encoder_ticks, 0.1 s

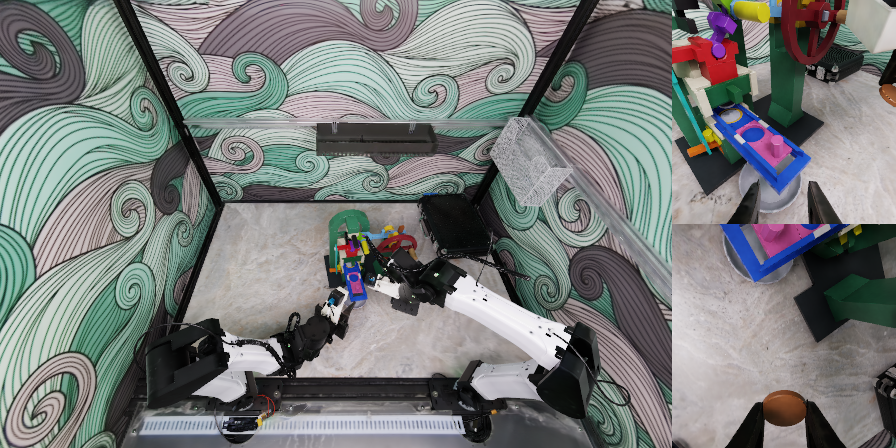R joints 45 78 66 -62 12 -28, 222 -126 157, 35 5 -93, 89 -32 32, 29. L joints -65 78 15 47 -27 -9, 216 23 128, 78 -58 -23, -59 -80 2, 32. Camera -126 57 887, 64 0 -76, 0 -100 0
2565,2931,2799,1344,2181,1731,29,1305,2939,2223,2584,1736,1948,32

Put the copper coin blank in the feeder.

2602,2997,2873,1333,2191,1818,0,1290,2905,2209,2535,1705,1934,33
